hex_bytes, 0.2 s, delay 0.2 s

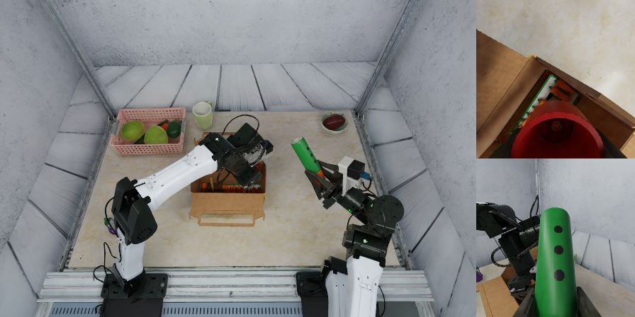R 180 585 356, -72 -11 68, 69 0 73, 34. L 25 764 443, 33 92 22, 57 -1 -82, 62. Camera 950, -1 83 55, 100 2 0

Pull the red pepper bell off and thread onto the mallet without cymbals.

800800800800800800FFF800800800800800800C6C
